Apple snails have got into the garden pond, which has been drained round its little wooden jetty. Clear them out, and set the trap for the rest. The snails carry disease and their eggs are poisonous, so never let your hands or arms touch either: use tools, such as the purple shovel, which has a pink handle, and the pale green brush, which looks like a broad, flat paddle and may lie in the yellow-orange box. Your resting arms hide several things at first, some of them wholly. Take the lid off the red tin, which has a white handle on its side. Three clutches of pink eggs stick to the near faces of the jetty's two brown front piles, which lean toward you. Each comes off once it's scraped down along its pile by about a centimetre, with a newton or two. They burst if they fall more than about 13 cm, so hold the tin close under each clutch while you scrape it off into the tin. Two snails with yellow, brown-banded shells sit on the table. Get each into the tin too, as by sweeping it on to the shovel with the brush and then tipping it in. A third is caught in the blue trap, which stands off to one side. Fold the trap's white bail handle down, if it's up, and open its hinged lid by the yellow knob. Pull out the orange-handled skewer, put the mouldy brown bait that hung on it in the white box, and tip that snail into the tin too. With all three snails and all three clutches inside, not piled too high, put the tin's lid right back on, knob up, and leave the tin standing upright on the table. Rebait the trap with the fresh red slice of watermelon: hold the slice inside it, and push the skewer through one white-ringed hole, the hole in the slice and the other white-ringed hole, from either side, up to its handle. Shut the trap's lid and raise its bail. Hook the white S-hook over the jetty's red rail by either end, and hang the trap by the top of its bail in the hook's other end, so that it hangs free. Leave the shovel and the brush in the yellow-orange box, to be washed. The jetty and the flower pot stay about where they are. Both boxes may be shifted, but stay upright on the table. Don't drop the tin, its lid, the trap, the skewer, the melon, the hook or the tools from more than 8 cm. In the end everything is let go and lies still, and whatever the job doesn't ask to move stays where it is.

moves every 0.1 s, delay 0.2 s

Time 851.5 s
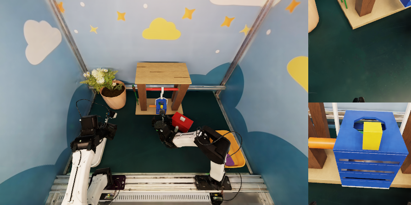C550 R516694372496529596600499504090 L447671342534564569590499456000

R503483486503503503500
R502482487504502503500
R503483488504502503500
R503484489504502503500
R503483489504502503500
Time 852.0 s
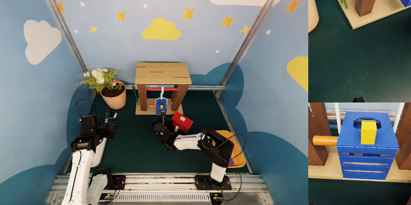C550 R517693368497529596600499504090 L447671342534564569590499456000

R502482490504502504500
R502483493504502504500
R502484496503503504500
R502486498503503503500
R502486498503502503500
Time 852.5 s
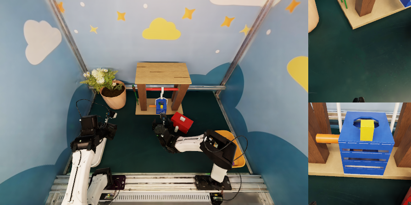C550 R517693365497529596600499504090 L447671342534564569590499456000

R501484498504502503500
R500483498504501504500
R500485499504501504500
R500490500503501503500
R500495500
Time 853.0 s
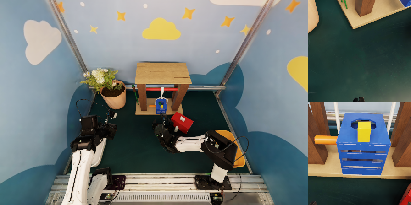C550 R517690364498528596600501502090 L447671342534564569590499456000

hold
hold
hold
hold
hold
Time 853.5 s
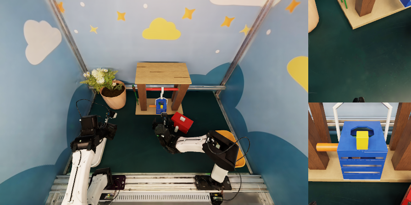C550 R517689365498526597600502501090 L447671342534564569590499456000

hold
R500502500
hold
hold
hold
